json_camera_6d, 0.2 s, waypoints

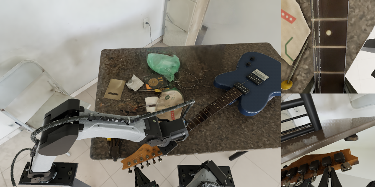R -14 311 662, -37 -74 57, -90 13 -42, 7. L 110 203 697, 32 35 88, 55 68 -48, 40. Camera 737, 0 -59 -81
{"right": {"position": [-0.014, 0.311, 0.662], "rotation": [-0.235, 0.665, 0.709, -0.897, 0.132, -0.421], "gripper": 0.007}, "left": {"position": [0.110, 0.203, 0.697], "rotation": [0.767, -0.641, -0.027, 0.553, 0.682, -0.478], "gripper": 0.040}}

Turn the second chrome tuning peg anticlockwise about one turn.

{"right": {"position": [-0.012, 0.309, 0.662], "rotation": [0.287, 0.480, 0.829, -0.881, 0.473, 0.031], "gripper": 0.001}, "left": {"position": [0.110, 0.203, 0.697], "rotation": [0.767, -0.641, -0.027, 0.553, 0.682, -0.478], "gripper": 0.034}}
